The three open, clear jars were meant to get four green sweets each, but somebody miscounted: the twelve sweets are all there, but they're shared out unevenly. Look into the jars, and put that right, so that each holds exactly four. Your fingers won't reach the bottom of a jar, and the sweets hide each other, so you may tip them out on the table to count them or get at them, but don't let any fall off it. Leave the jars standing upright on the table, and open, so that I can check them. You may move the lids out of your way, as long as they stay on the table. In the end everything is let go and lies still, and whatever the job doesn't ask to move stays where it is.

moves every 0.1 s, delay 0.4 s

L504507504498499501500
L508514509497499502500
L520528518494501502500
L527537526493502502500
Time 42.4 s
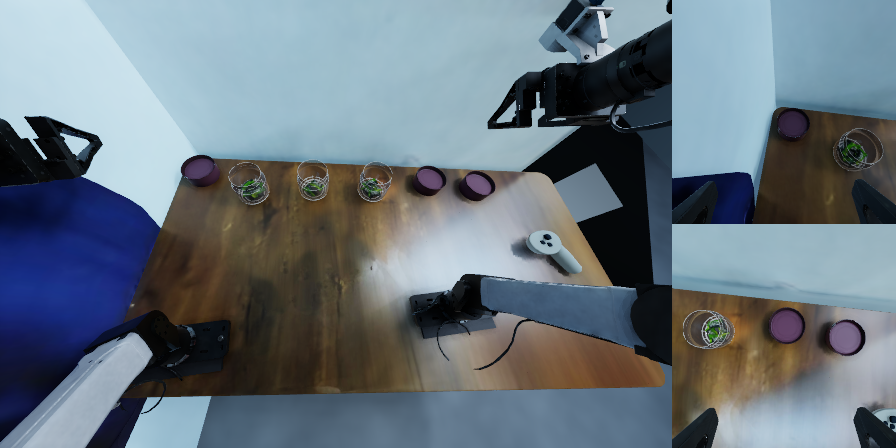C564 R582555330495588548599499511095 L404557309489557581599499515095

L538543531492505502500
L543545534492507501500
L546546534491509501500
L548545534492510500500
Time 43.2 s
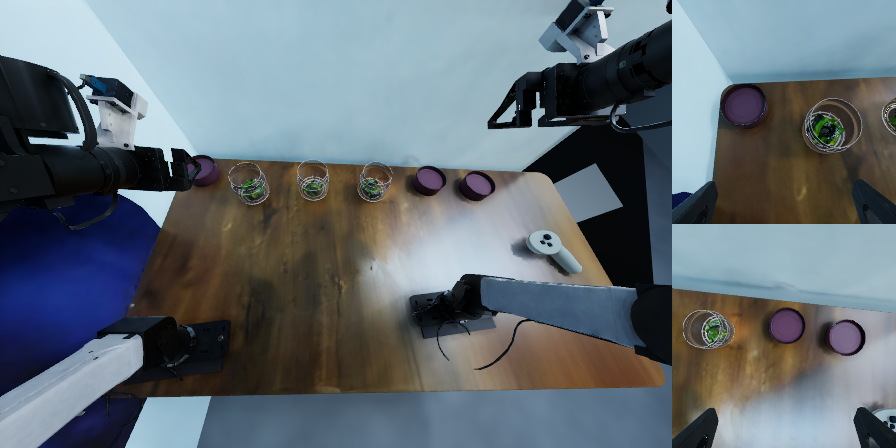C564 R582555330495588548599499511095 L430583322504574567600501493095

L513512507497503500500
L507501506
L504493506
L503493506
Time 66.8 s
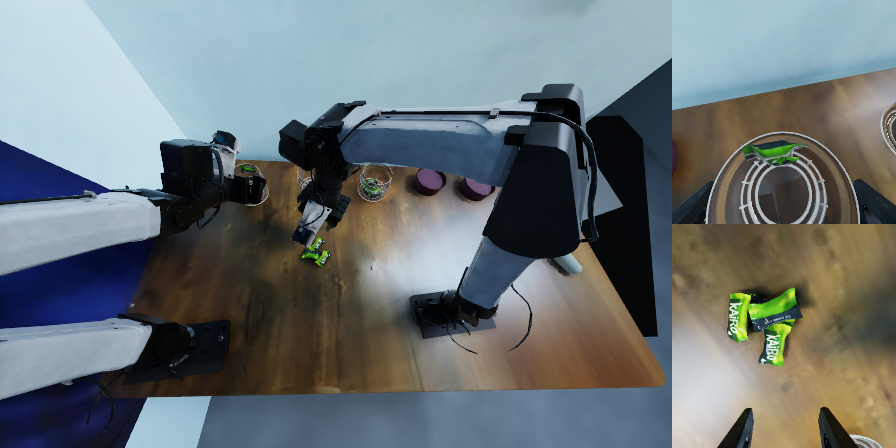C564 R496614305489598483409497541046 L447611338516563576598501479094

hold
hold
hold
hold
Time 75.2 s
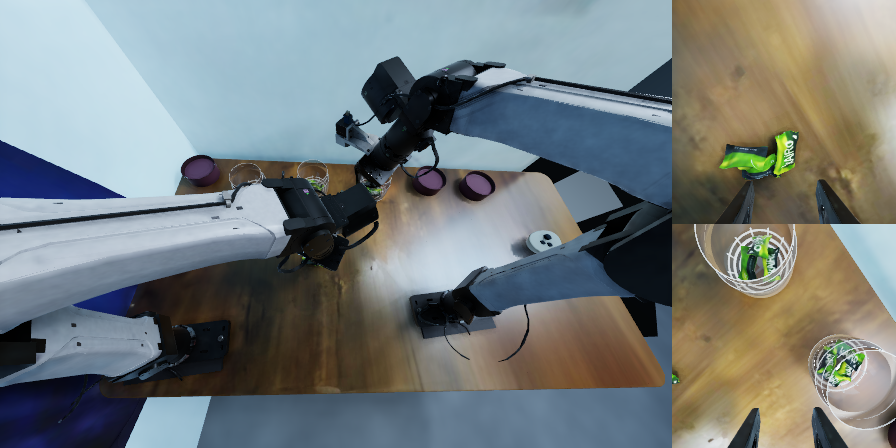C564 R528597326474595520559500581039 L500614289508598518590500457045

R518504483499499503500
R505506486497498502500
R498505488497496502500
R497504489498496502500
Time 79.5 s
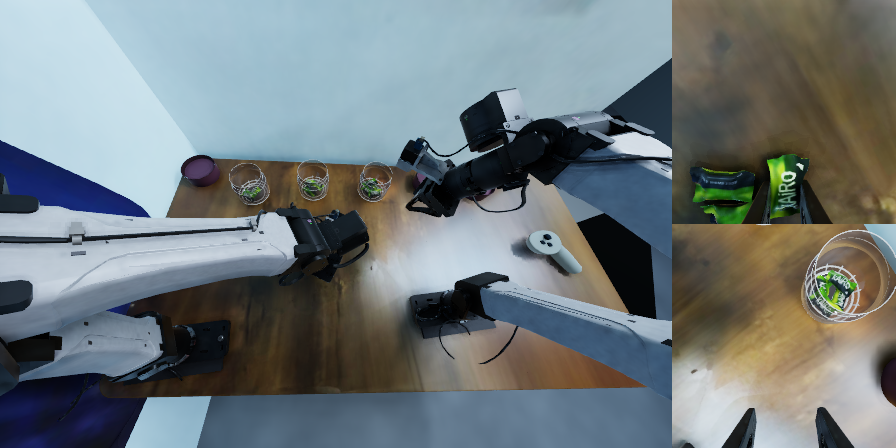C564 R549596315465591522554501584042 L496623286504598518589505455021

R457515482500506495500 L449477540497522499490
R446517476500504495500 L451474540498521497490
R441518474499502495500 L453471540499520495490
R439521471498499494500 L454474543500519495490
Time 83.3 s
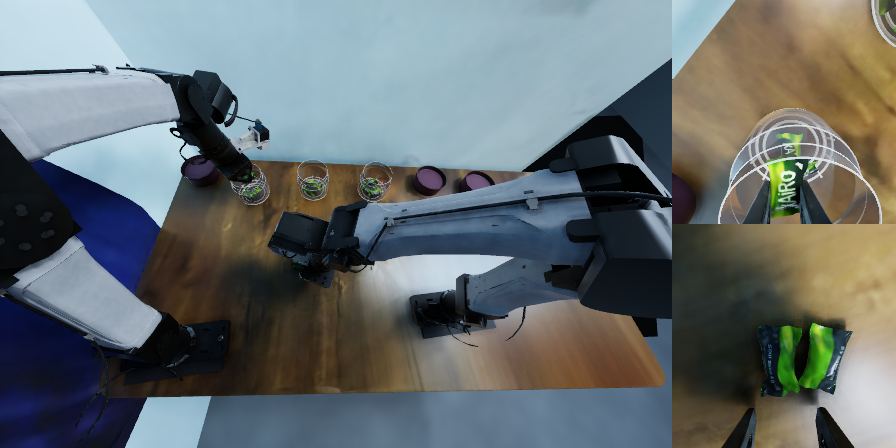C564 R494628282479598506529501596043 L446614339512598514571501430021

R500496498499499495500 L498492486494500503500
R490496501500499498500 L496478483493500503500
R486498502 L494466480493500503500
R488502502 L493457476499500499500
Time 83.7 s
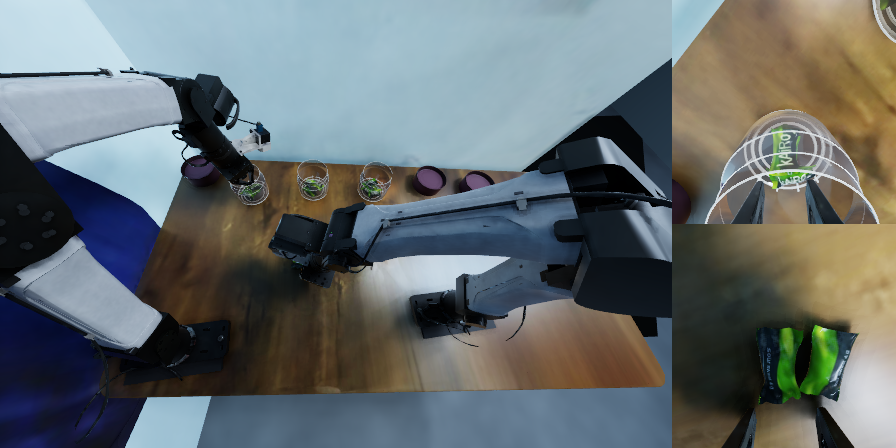C564 R495628282481598505529500596043 L446614338512598513571500430028

R489503502 L494452471505500496500
R489504502500499499500 L495457459515500490508
R488504502 L496467451522500486508
R490508502500499501500 L495484434518500485511
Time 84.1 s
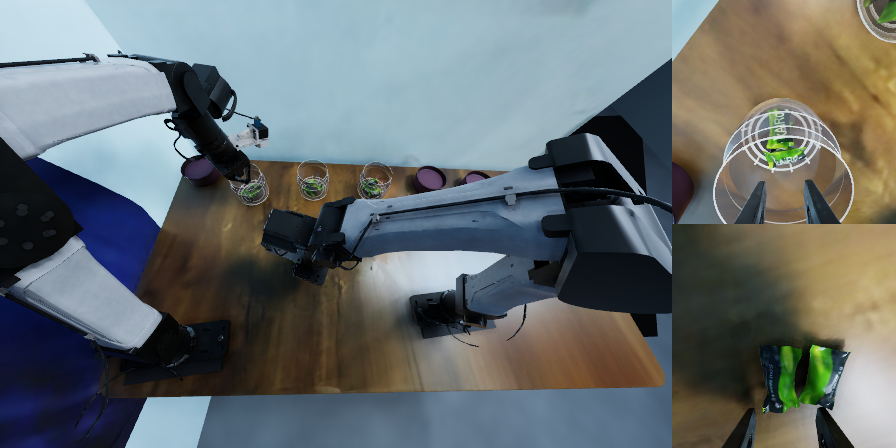C564 R489627284481598506529500596043 L446608336512599508571497430028

R491511501500499502500 L495490430514500486506
R498511499500499501465 L494495444510499491506
R503509498500499499465 L492499456507498495500
R505508498499499498482 L496502476503499498500
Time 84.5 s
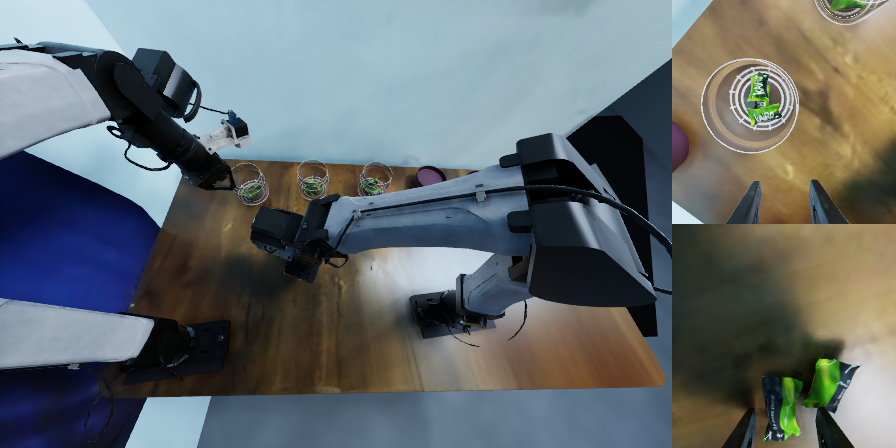C564 R485628285481598506529500596043 L442597317521595521572499431038

R507508498499499497487 L499505486
R509506497499499497487 L502505494
R510503497499499496487 L502505495
R515489496499500494490 L502505495
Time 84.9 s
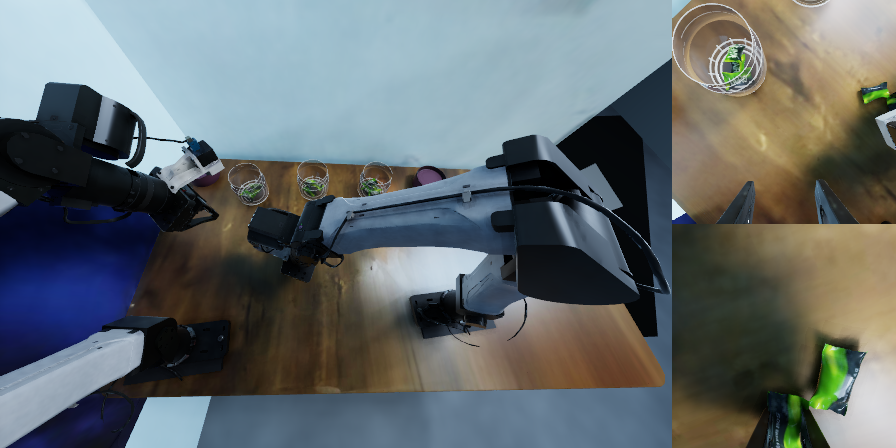C564 R483629285479598506529501596021 L439595302526591531574501433043

R519474495498502492490 L502505495
R518455507499510494490 L502504496
R514438519500519498490 L501500498
R513440540501519500490
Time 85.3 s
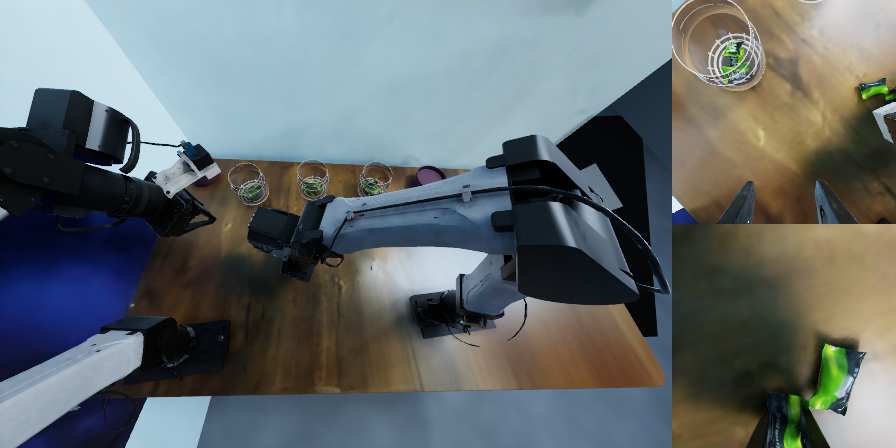C564 R484628285480598505529501596021 L439595301527591531574501433043

R516450557501516500490 L501498501
R522464566500515498490
R523471566500514497490
R520479564499512496490
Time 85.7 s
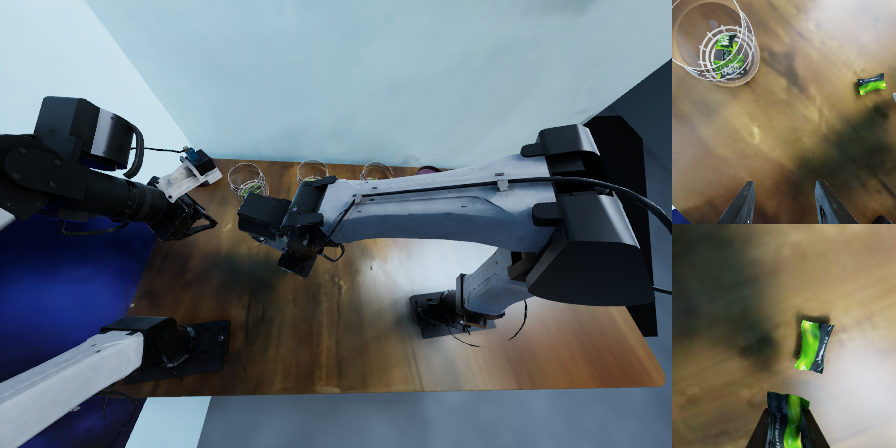C564 R485614289483598507540501592021 L439596300527592530574500433043

R517486564498511496490
R515497563498509497490
R513504563498507498490
R510508549499505499490
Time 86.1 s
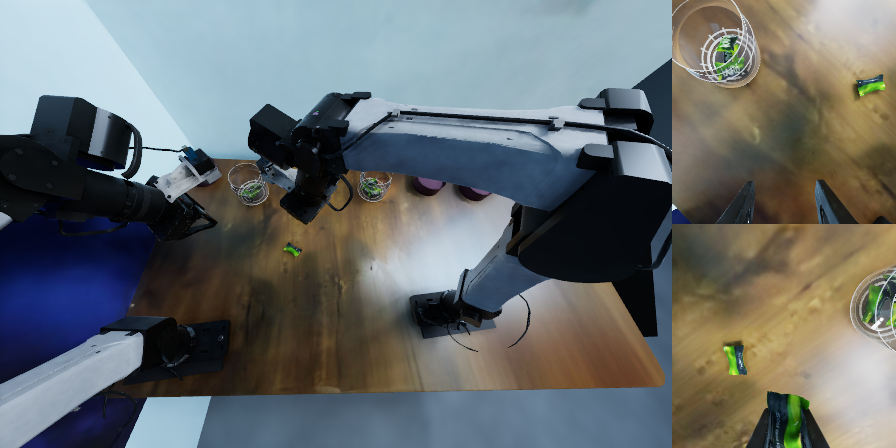C564 R488601314481597513558501581021 L439596300527591530574500433043

R505508537499504500490
R503505516
R500502505
R499502498
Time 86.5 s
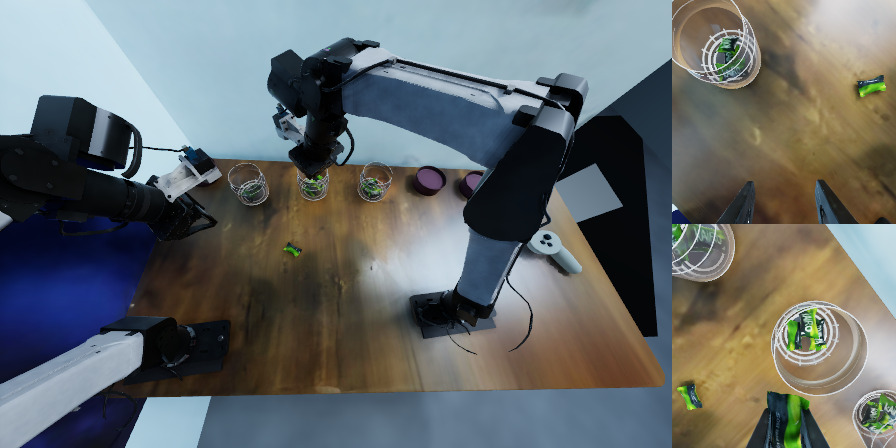C564 R491599338484597517569499572021 L439596300527591530574500433043

R499502497
R499502497
R499503497
R499503497
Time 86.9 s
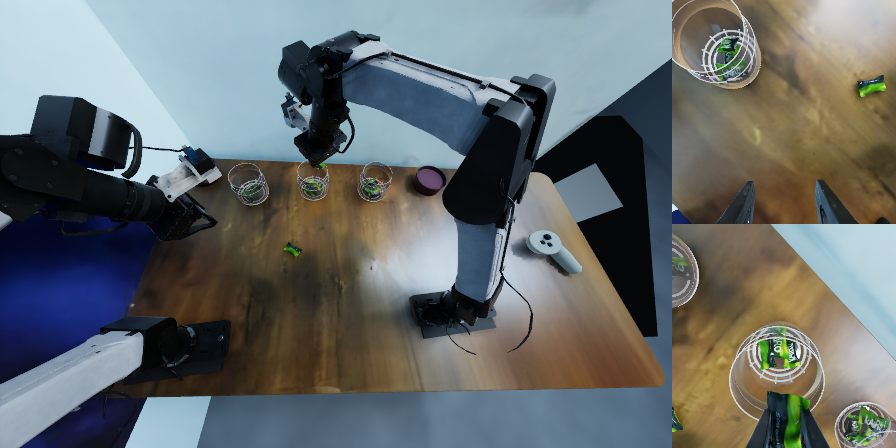C564 R493600343484597517572499570021 L439596300527591530574500433043

R499502498
hold
hold
hold
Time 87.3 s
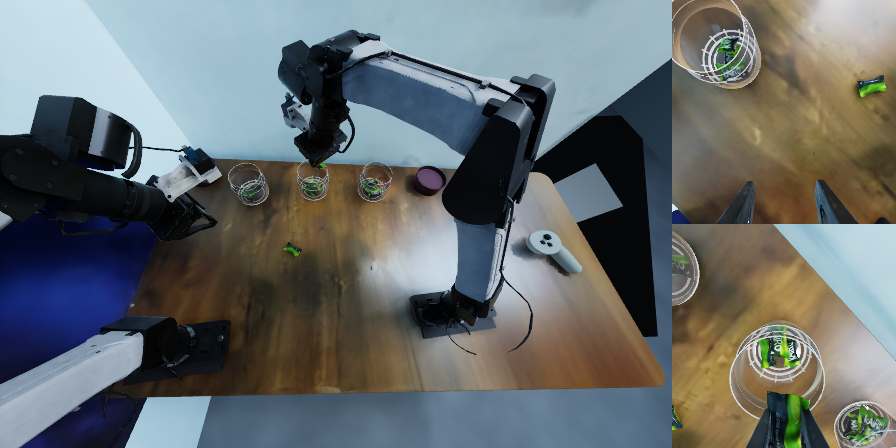C564 R493600343484597517571499571021 L439596300527591530574500433043

hold
R500512497497501496490
R501523493493501492490
R493531501496501496490
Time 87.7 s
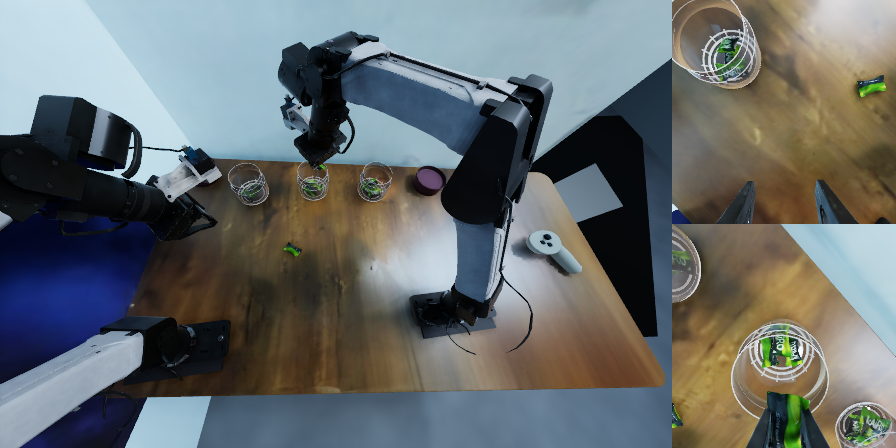C564 R493601343484598516570500571021 L439596300527591530574500433043

R486533509501500501490
R488527508503500503490
R491524506502501502490
R495520501 L503502500501505501500
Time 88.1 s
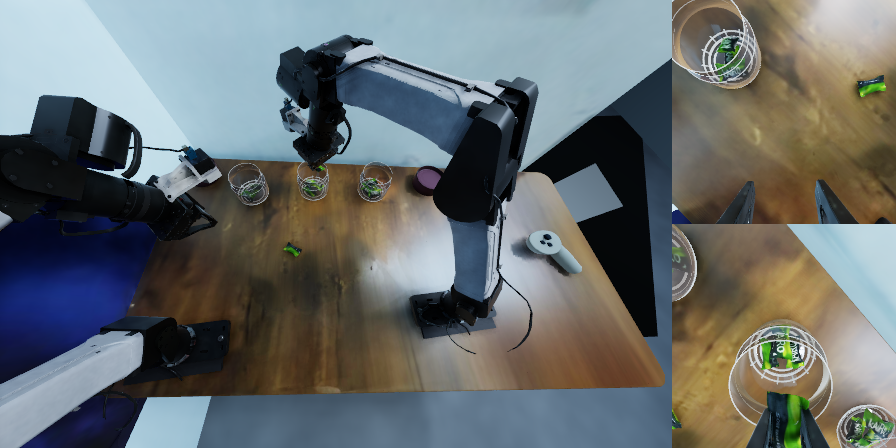C564 R492606343488599512570500571021 L439596300527591530574500433043

R499518498499501499490 L507504500501511502500
R501514496 L516507499502520504500
R501510496 L523510499502528505500
R501508497499500499514 L530515498501537507500
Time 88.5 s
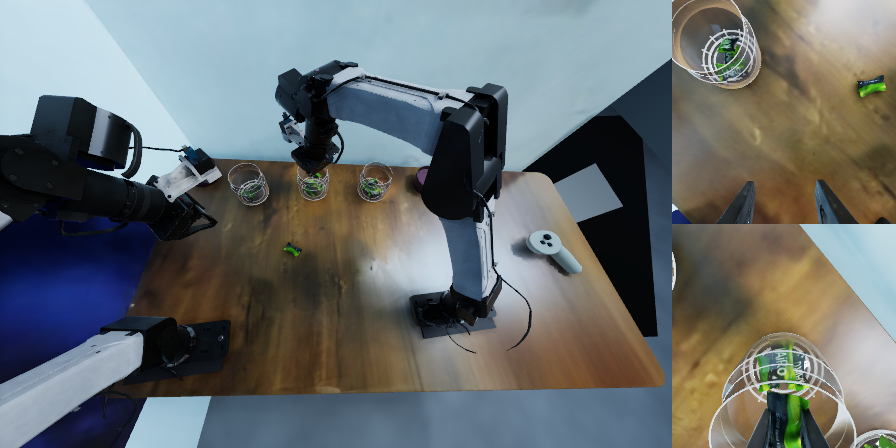C564 R490613345487598513570500571021 L439596300527591530574500433043

R500507497499501499507 L533518497501542509500
R503499494498501497505 L537519497501545509500
R507491490496501496500 L538517498502546509500
R510477488496501495500 L537515500503546509500
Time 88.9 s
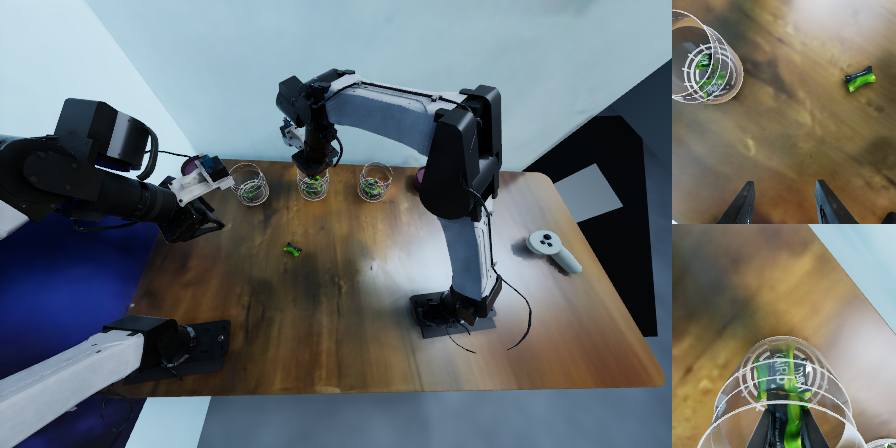C564 R490615344488599512570500571022 L445599299530592524556504417043

R512465486496501496500 L536513502503546509500
R516458486500498500500 L535513502502544508500
R521455486504495504500 L533513501501543508500
R533458485511491511504 L528512500501536508500
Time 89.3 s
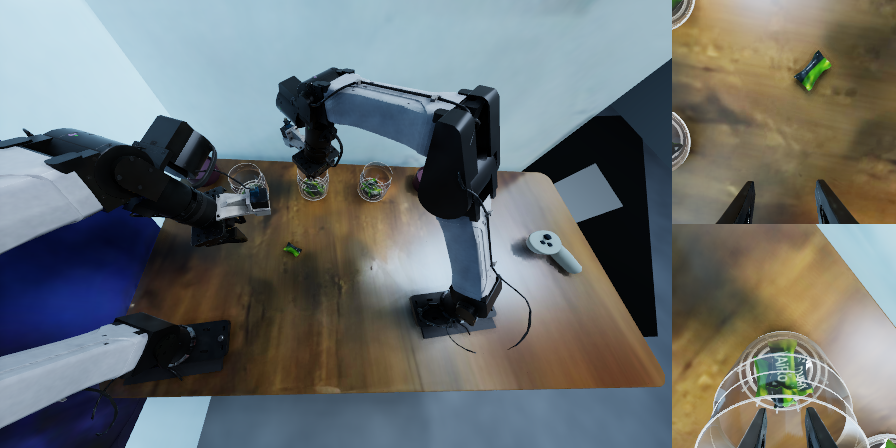C564 R491613343490599510570500571028 L458606296530595506512503401043

R540459488518487518500 L524510498500530507500
R556469482517487518507 L516507498499519506500
R564477478514487515505 L512504499498511504500
R567486470510486512506 L505502500498506504500
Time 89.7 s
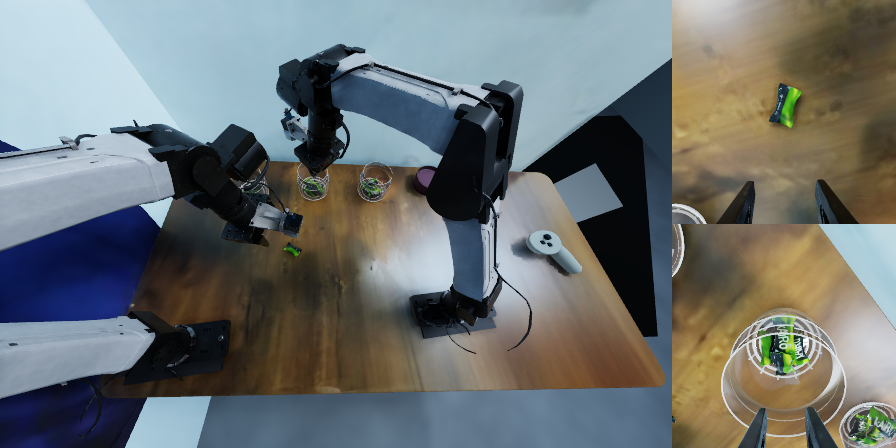C564 R496604338489599509567500575029 L471611296524597495469503405043

R568492463508484510500 L501501499499503503500
R566494459507483510506 L498500499499502503500
R563495457506482510505 L498500498499502503500
R551496470505492507500 L498500498499502503500
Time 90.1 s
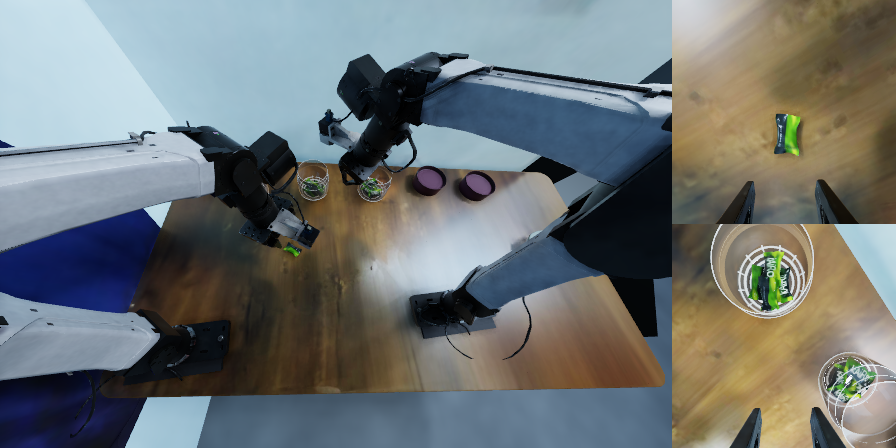C564 R520598328476596517559501581037 L476614296521597492455502411043

R541499480503501504500 L498500498498502503500
R521502488501502503500 L498500499498502502500
R509504491
R502503493 L498500499
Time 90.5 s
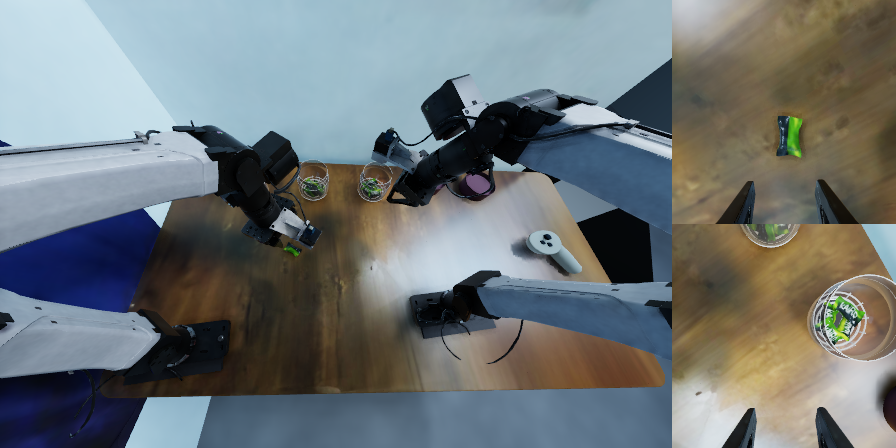C564 R544596317466592521552500585043 L476614296520598492455502411043

R500503494
R500502494
R500503494
R500501496
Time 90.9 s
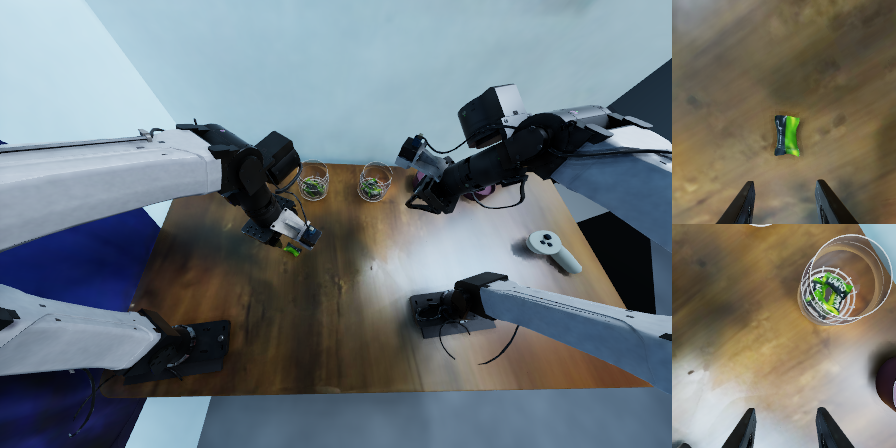C564 R549596316466591522554500584043 L476614296518598490453500412043

R500500498
hold
hold
hold
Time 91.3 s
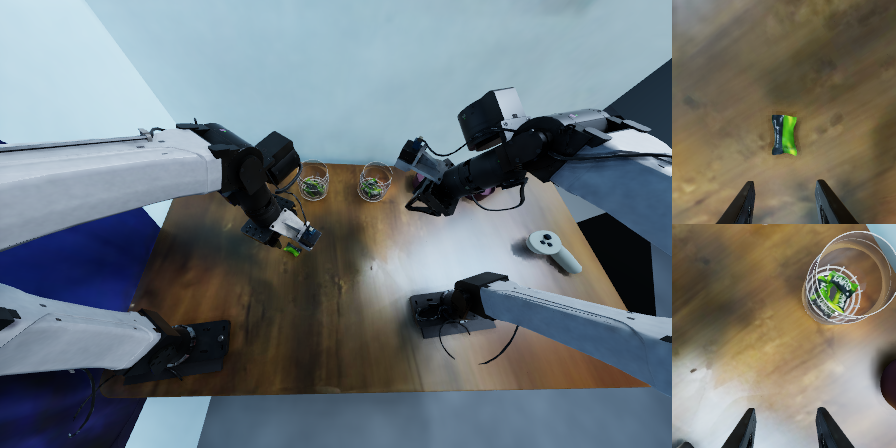C564 R549596314465591522553501585043 L476613295518598490453500412043

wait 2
L509514505504498498500
L517527509508497495500
L515538505506498496500
L511542500503499498500
L506534499501499499500
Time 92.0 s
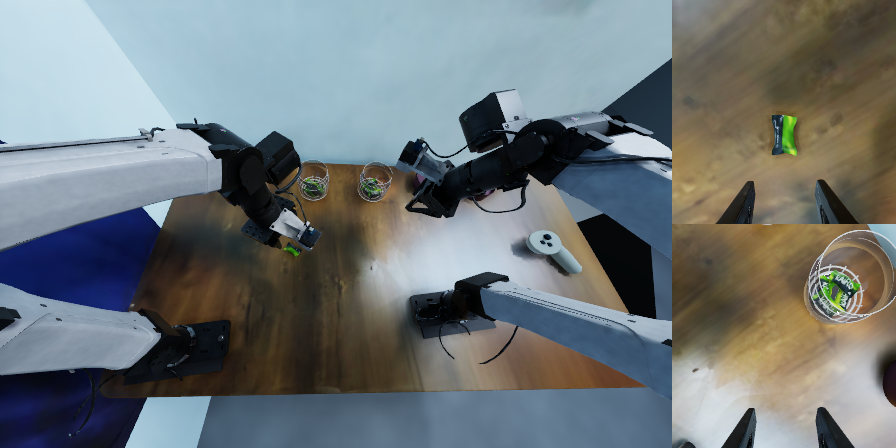C564 R549596314464591522553501585043 L476614296519598491453501412043

L503528497500499500500
L500520495
L498516493499499501500
L497512492
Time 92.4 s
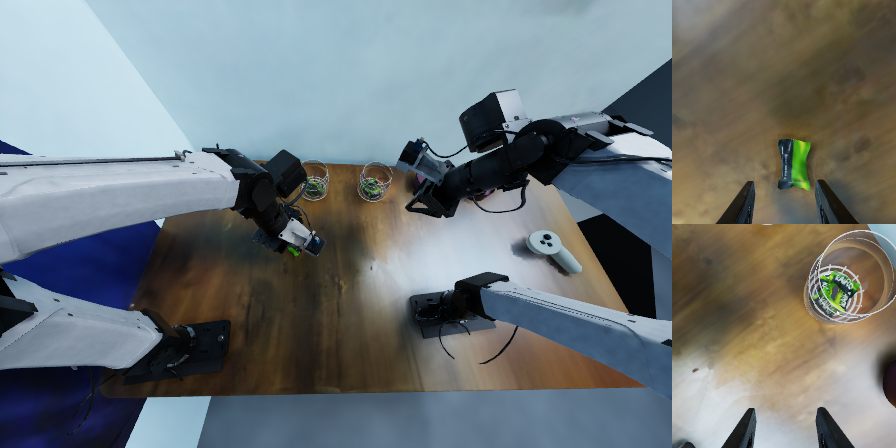C564 R549596314464591522553501585043 L479625296520598493453503412043

L495513490498499502500
L495513490498499502463
L495513490497499503463
L497513493498500502482
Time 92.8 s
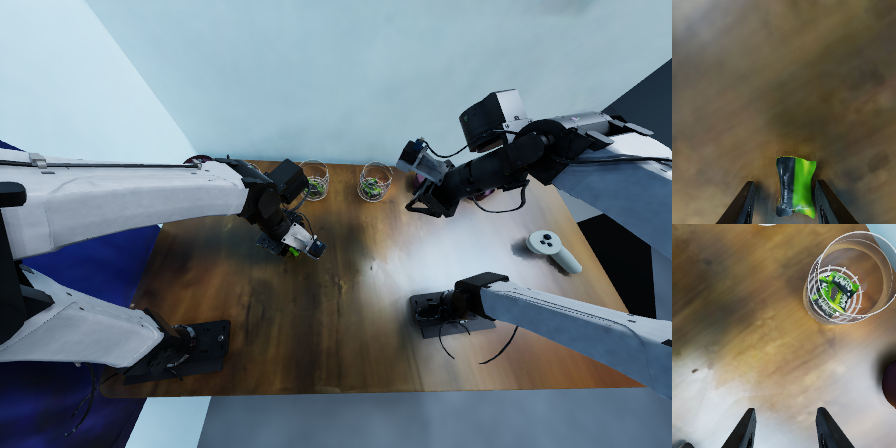C564 R549596314464591522553501585043 L479628295520598493453503412043

L496513492498500502487
L494509490497500503487
L492505488496500504487
L488489482493497506490
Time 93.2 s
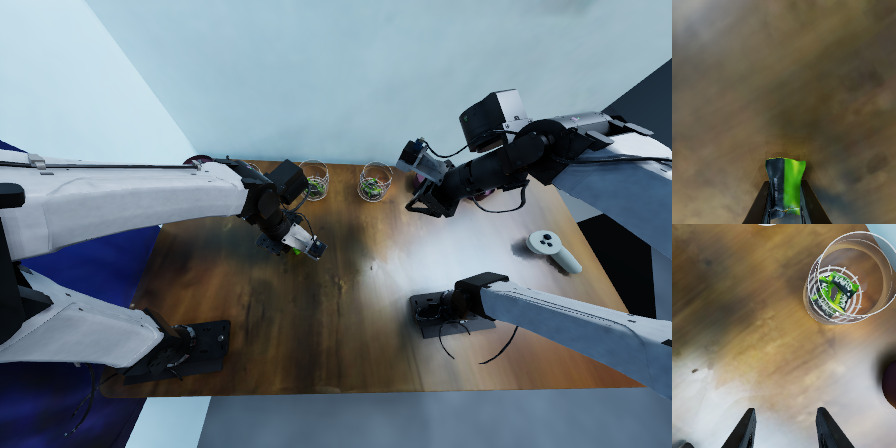C564 R549596314464591522553501585043 L479628295520598493453503412020

L483473476490494509490
L488461486493476506490
L496454500499459502490
L486453517502450501490
L472456530501447501490
L459460545500445501490
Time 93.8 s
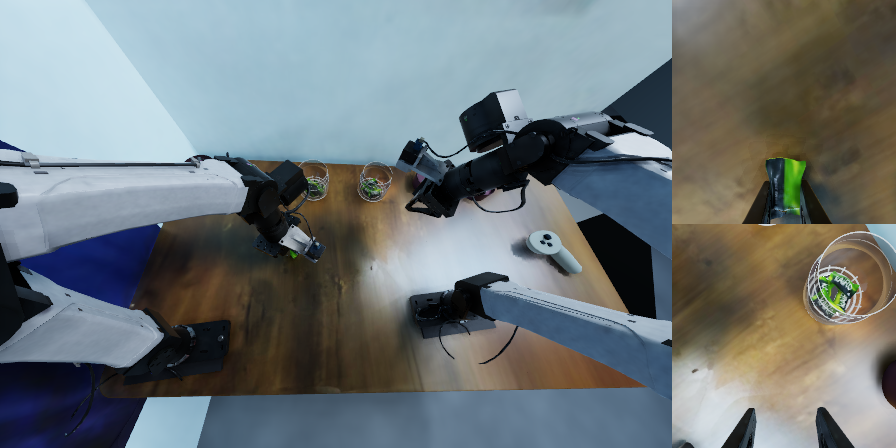C564 R549596314464591522553501585043 L477624292515598487458494409020

L451462553500445501490
L451465555501448501490
L451469556501450500490
L453485559501458500490
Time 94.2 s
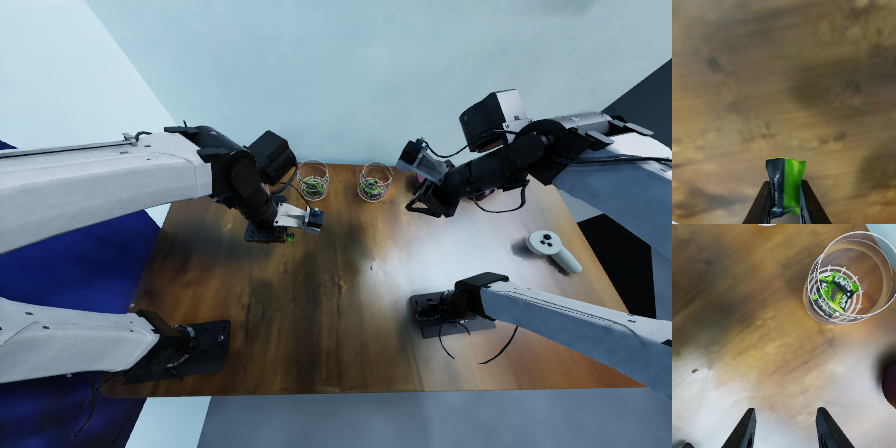C564 R549596314464591522553501585043 L472610301520598498506497400020

L454498562502466499490
L464505549502478500490
L473506537502486500490
L487501521503493500490
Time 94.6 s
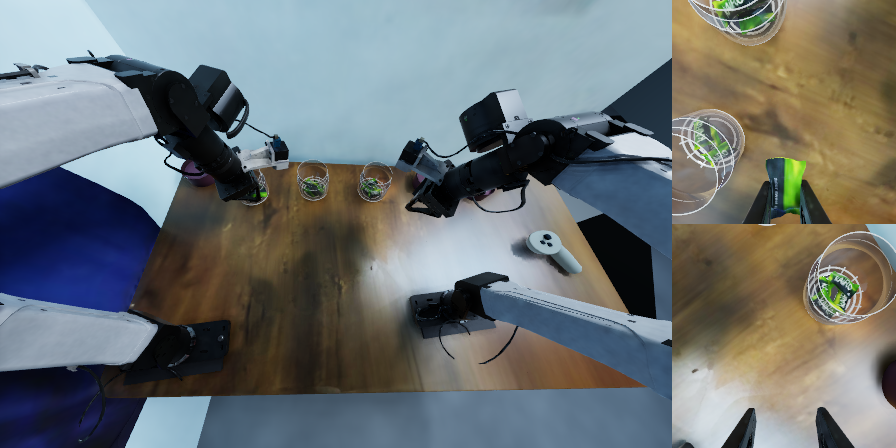C564 R549596314464591522553501585043 L456598322519597512555500416020

L495498513503496500490
L499497507503498500490
L499498506503498500490
L499499506
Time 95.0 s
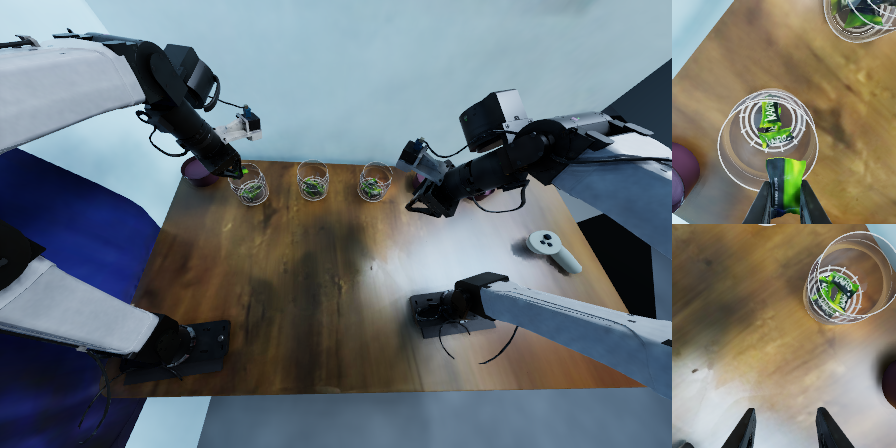C564 R549596314464591522553501585043 L445601334516598514570498429020

L499499505
L500499505
L500499503
L499499502
hold
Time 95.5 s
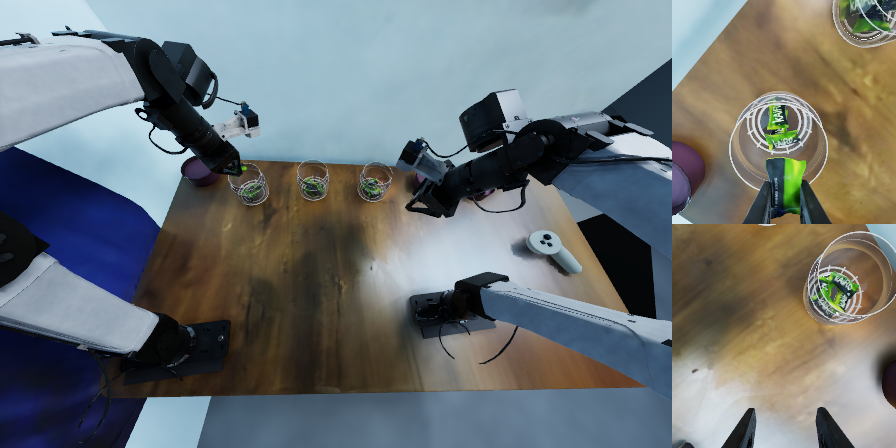C564 R549596314464591522553501585043 L445601335516598515571499429020

hold
hold
hold
L499511500497500505490
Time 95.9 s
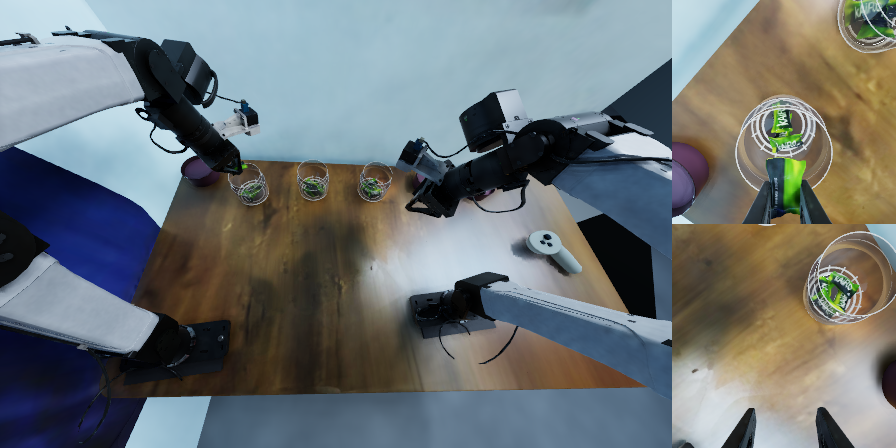C564 R549596314464591522553501585043 L445600336516597517572500430020

L498522501494499509490
L503531508496499506490
L509534515501501501490
L508529513502501499490
L506527506
L505523500498500500490
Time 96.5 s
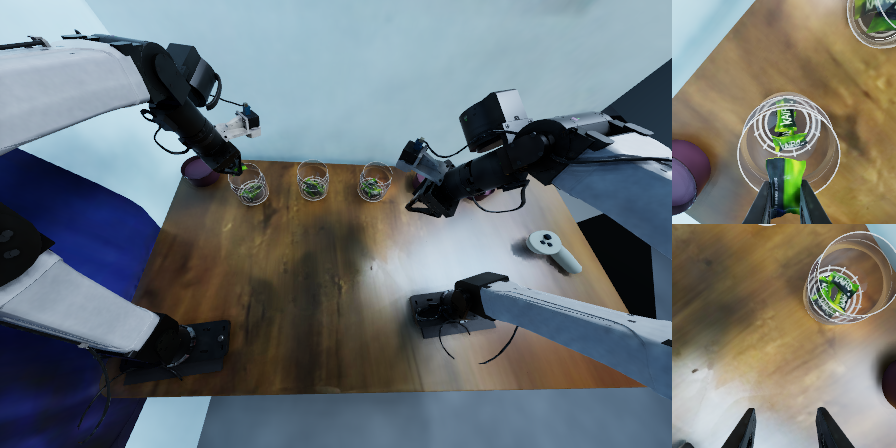C564 R549596314464591522553501585043 L445605336511599513572502431020

L504521495496501500490
L503515494496501500490
L502513493496501500490
L502511493496501500514
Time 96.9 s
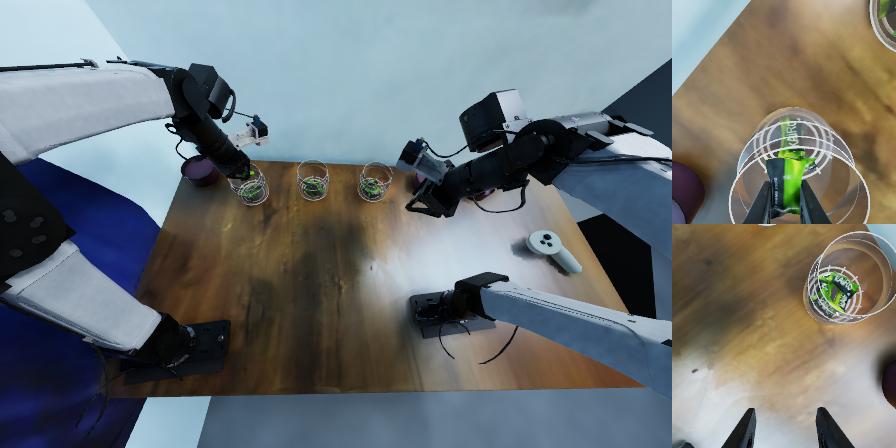C564 R549596314464591522553501585043 L446612339511598516572503430020

L502511494496501500507
L500503489494501501500
L499496485492501501500
L497481480490501501500
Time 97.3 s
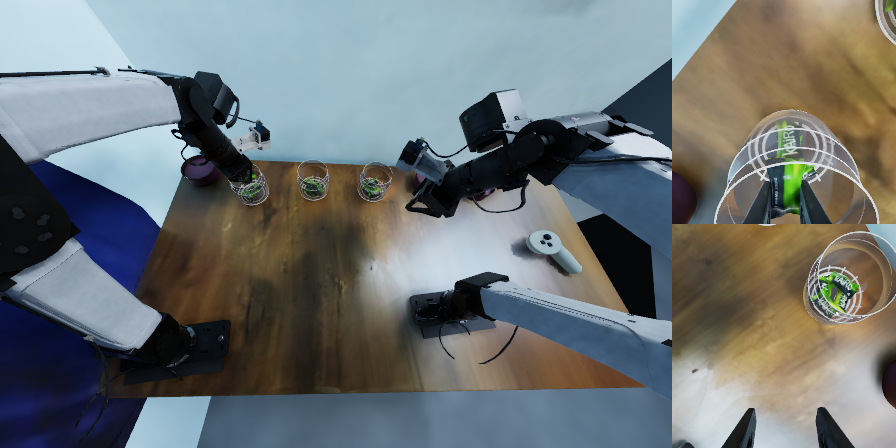C564 R549596314464591522553501585043 L446614339511598515572503430022

L495467479491501501500
L493457481496502498500
L491452481500503496500
L487453482510505489512
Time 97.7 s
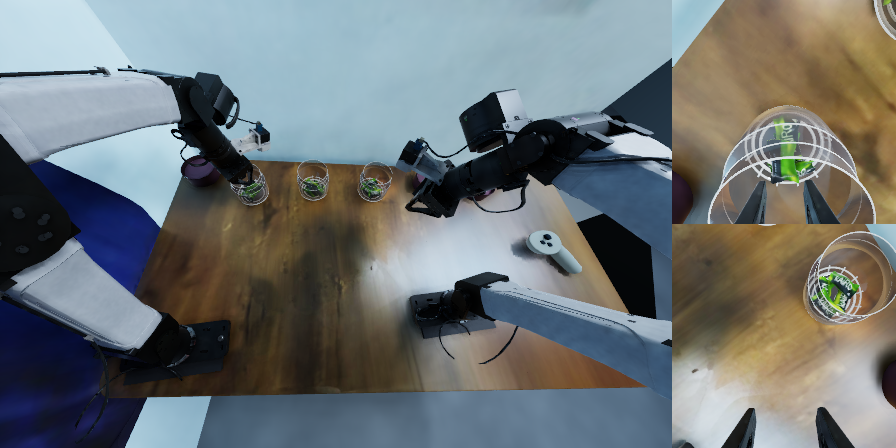C564 R549596314464591522553501585043 L446612337510599511572500430027

L485455488520507483512
L481471480515504487512
L482486477508500492505
L493496486502501495500
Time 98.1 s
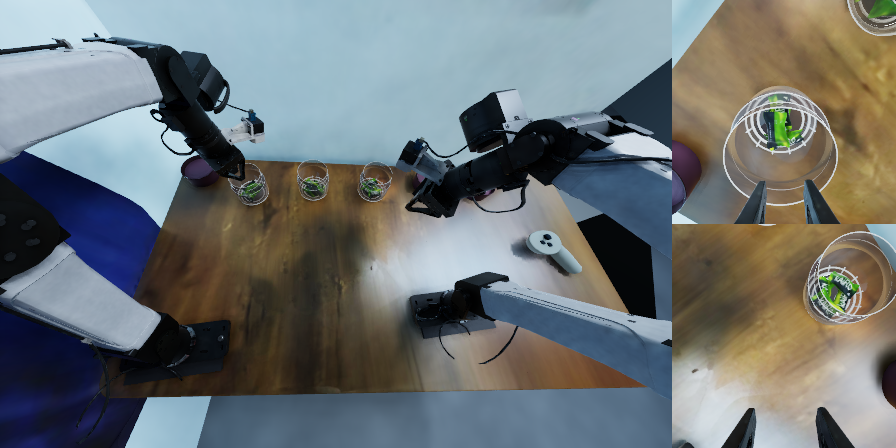C564 R549596314464591522553501585043 L443600334512599512571500430032

L500501491500502496500
L505500496500503497500
L505500496500503497500
L505499497500503497500
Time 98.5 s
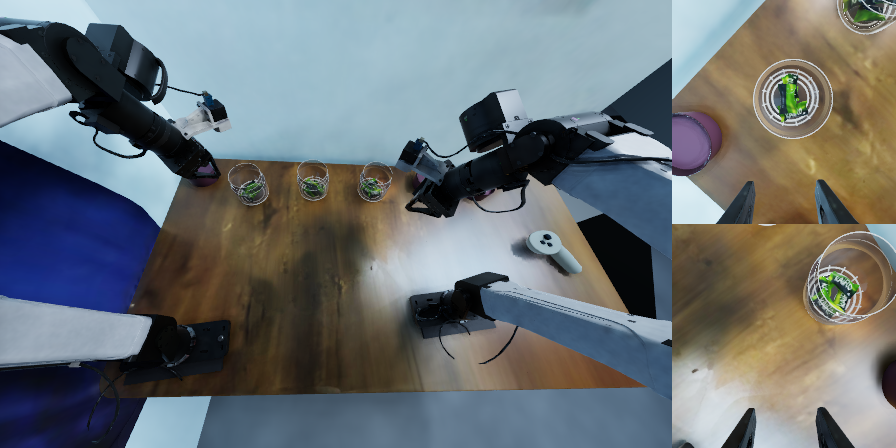C564 R549596314464591522553501585043 L435593327520595524573502432043

L505499497500503497500
L504499497
L502499497
L501499498
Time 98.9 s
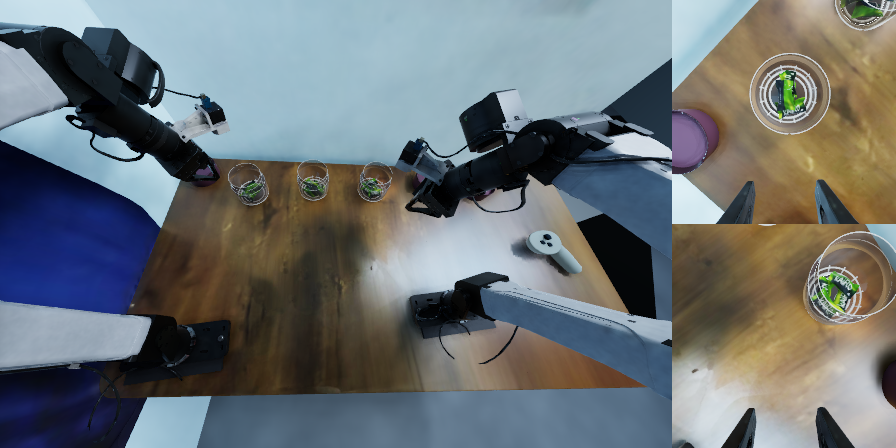C564 R549596314464591522553501585043 L435593327521595523572501431043

L500498499
hold
hold
hold
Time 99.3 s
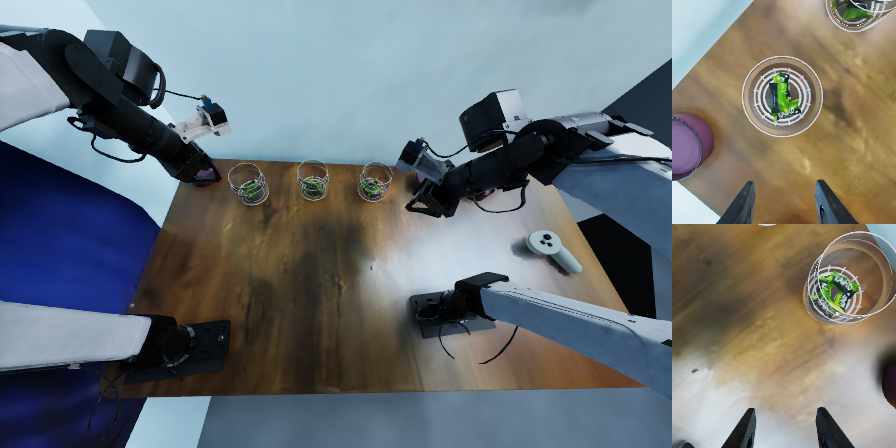C564 R549596314464591522553501585043 L436593327523595523571500429043

hold
hold
hold
hold
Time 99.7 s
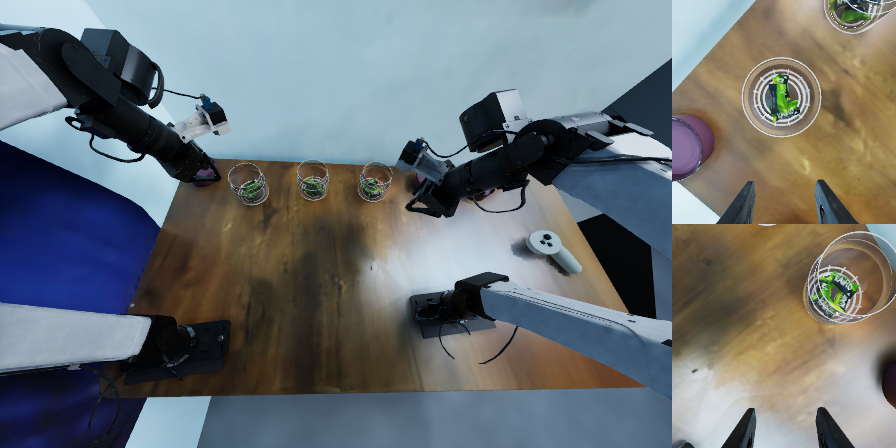C564 R549596314464591522553501585043 L436593327524594523571500429043

hold
hold
hold
hold
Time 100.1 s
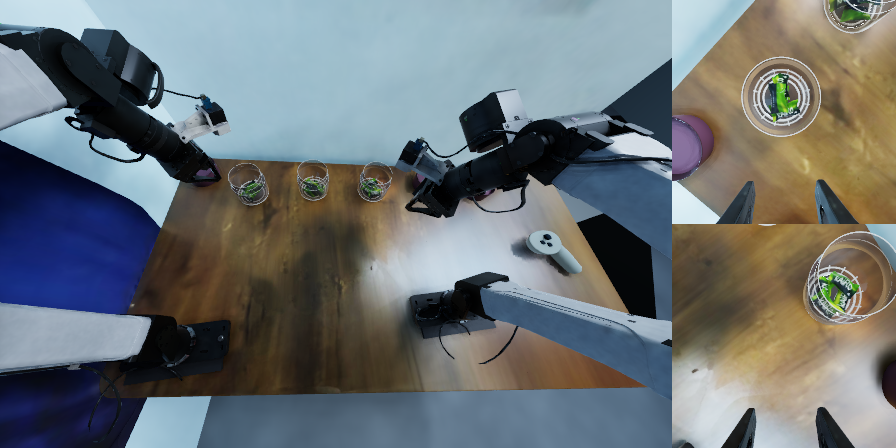C564 R549596314464591522553501585043 L436593326524594523571500429043

hold
hold
hold
hold
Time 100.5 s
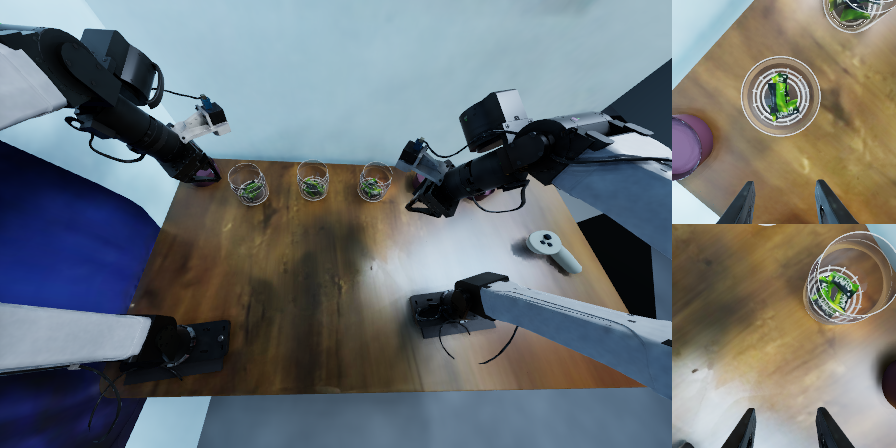C564 R549596314464591522553501585043 L436593326524594523571499429043

done
